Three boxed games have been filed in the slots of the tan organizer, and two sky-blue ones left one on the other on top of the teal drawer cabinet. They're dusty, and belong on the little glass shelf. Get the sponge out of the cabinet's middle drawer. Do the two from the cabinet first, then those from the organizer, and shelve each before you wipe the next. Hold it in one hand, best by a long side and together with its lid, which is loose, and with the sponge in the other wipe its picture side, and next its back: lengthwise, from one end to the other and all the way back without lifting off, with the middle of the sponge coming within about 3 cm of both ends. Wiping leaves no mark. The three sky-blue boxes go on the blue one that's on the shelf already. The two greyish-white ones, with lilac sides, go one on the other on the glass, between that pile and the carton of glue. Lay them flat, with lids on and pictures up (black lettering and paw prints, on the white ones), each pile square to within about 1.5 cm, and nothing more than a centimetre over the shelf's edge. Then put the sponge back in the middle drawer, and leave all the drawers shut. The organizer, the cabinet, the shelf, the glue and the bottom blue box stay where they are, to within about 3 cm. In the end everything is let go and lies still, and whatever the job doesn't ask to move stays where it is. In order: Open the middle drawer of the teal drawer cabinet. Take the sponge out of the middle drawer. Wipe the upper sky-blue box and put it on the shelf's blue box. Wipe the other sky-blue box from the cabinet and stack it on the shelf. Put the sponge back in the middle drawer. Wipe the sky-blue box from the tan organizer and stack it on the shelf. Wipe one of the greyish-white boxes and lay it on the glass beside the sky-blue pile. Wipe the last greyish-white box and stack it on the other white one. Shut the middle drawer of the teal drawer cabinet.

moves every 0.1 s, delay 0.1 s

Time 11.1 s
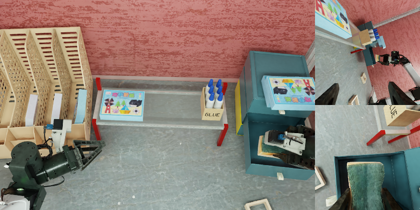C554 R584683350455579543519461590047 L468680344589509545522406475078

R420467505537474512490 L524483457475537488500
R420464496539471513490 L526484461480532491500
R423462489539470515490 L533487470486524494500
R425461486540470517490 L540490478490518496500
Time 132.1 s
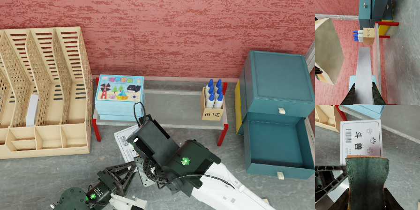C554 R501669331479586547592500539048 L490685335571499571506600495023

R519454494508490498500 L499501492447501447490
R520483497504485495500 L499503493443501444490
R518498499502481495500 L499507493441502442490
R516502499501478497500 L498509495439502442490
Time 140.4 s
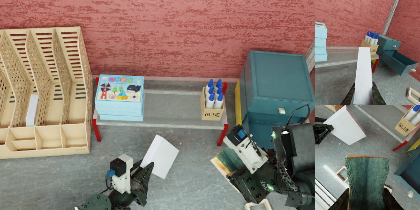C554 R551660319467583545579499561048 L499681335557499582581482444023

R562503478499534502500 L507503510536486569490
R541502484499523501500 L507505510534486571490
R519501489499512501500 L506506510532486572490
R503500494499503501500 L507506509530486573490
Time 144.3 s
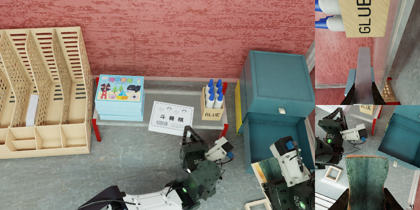C554 R570661313482583553595499532048 L525689365481501598497600499023

R500499497
R500499497
R500499497
R501499497 L502503506501500498490
R501499497 L504505511502501497490
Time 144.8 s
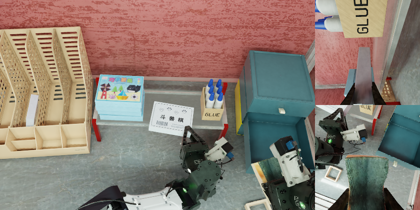C554 R570661313482583553595499532048 L526689365481501598497600498023

R500498497 L505509514502501498490
R500498498 L504512513
R500498498 L500510512
R500498498 L497508510
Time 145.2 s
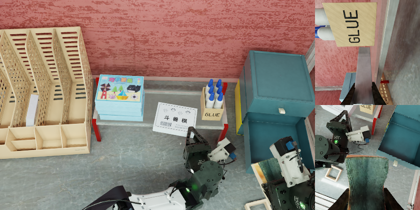C554 R570661313482583552595500532048 L529693367482501598497600499023

R500498498 L496503508501500498539
R500498498 L496502507501500499539
R500498498 L496502506500500499531
R500498498 L496502505
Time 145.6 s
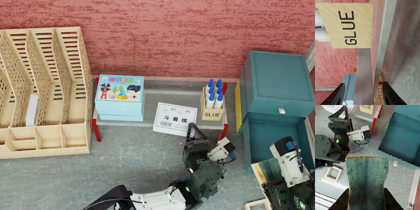C554 R570661313482583552595500532048 L529694368482500598499600500060

R500498498 L496502505
R500498499 L497502505
L497503505
L494492486500499498500
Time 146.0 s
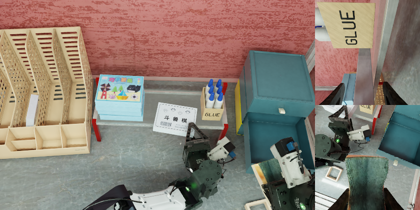C554 R569661313482583553595500532048 L529694369482500598500600500061

L491483468500498496500
L487484462498496487500
L487477461497494476500
L487469472495493457500
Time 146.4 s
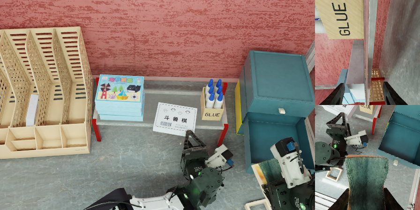C554 R569661312482583553595500531048 L527696362482504598502600497061

L482473483492491446500
L476485491489489439508
L469495495486487433508
L463507494483485429505
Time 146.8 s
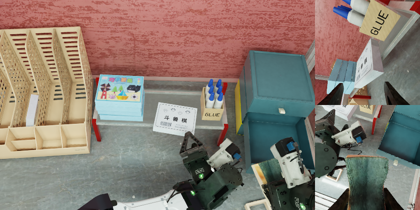C554 R569661312482583553595500531048 L528688356483517597544589493066

L458511493480484425500
L463510495481483424500
L471510496482484426500
L483516504486488445500
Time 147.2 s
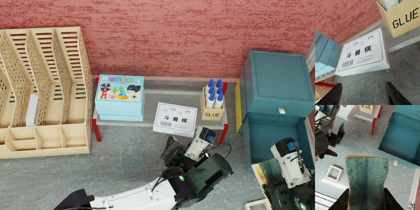C554 R570660313483583553595500531048 L519691357490542590589543490069

L493522510489492463500
L499517508493496479500
L499510504496498489500
L498508500498499495500
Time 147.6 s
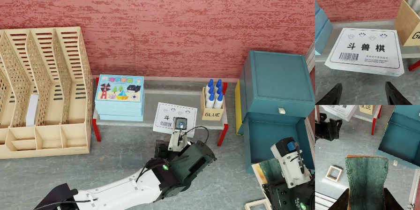C554 R570660313483583553595500531048 L517694359501553585600505496069

L496508499
L494507499
L493508499
L493508499
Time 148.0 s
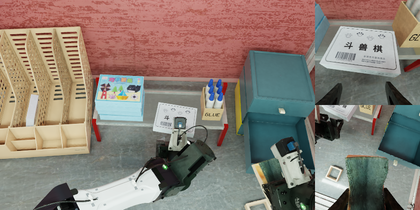C554 R570660313483583553595500531048 L518695359503553584600500496069

L493507499
L492507499499499503500
L492507499499499503500
L492507499499499503500
L492507499499499503500
L492507499499499503500
L492507499499499503500
L494504500
L495501501
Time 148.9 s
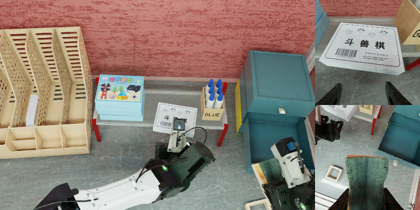C554 R570660313483583553595500531048 L517696359503554584600501496069

L496499501
L496499501
L496499501
L496499502
L496499501
L496499501
L496499501
L496499502
L496499501
L497507509499500503500
L499515517498501504500
L498515522497501505500
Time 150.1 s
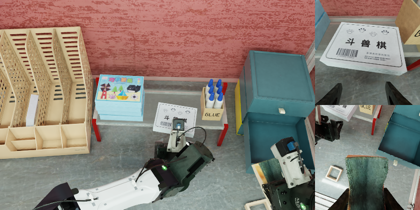C554 R570660313483583553595500531048 L516697360502555584600502497069

L500511523497501504500
L502502521498502503500
L504496520499503502500
L505496520499503501500
